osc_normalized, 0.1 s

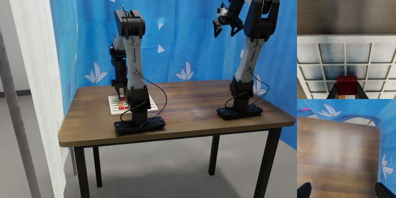R 268 -278 318, 46 -2 -89, 0 -100 2, 92. L 295 252 22, -4 0 -100, -5 -100 0, 24. Camera -798 414 482, 89 -24 -39, -27 -96 0

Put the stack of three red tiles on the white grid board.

[0.000, 0.000, 0.000, 0.000, 0.000, 0.000, -1.00, -0.001, 0.001, -0.002, -0.003, -0.005, 0.000, 0.68]
